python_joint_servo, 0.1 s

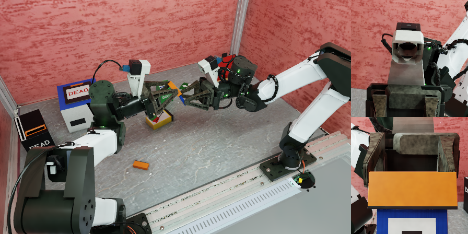R joints 38 76 28 59 -52 13, 185 6 266, -1 99 11, 100 2 -8, 42. L joints -25 63 28 53 62 -21, 189 51 309, 2 -99 14, -100 -1 10, 51. Camera -322 261 701, 68 -30 -67, -41 -91 -1
right.servo_j([0.659, 1.319, 0.483, 1.024, -0.914, 0.225])
right.gripper.move(0.042)
left.servo_j([-0.443, 1.096, 0.481, 0.925, 1.085, -0.369])
left.gripper.move(0.051)

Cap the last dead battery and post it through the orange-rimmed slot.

right.servo_j([0.652, 1.317, 0.485, 1.017, -0.937, 0.229])
right.gripper.move(0.062)
left.servo_j([-0.444, 1.102, 0.481, 0.909, 1.091, -0.371])
left.gripper.move(0.041)
